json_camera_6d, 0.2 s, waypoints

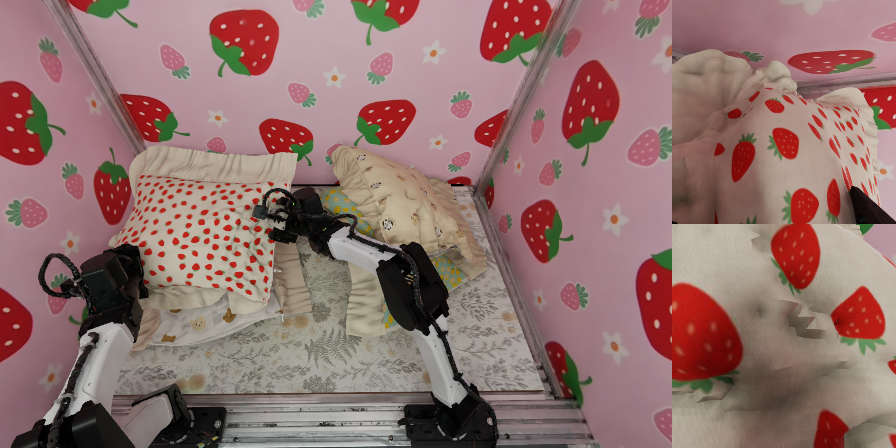R -179 -18 917, -75 -17 64, 27 -96 7, 68. L -501 96 800, -44 -34 83, 3 -93 -37, 89. Camera 876, 0 -63 -78
{"right": {"position": [-0.179, -0.018, 0.917], "rotation": [-0.605, -0.225, -0.764, 0.272, -0.960, 0.068], "gripper": 0.068}, "left": {"position": [-0.501, 0.096, 0.800], "rotation": [-0.898, 0.139, -0.418, 0.028, -0.929, -0.369], "gripper": 0.089}}

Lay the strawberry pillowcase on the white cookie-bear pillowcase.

{"right": {"position": [-0.190, 0.005, 0.937], "rotation": [-0.601, -0.200, -0.773, 0.216, -0.973, 0.084], "gripper": 0.069}, "left": {"position": [-0.512, 0.100, 0.802], "rotation": [-0.864, 0.142, -0.484, 0.081, -0.908, -0.411], "gripper": 0.048}}
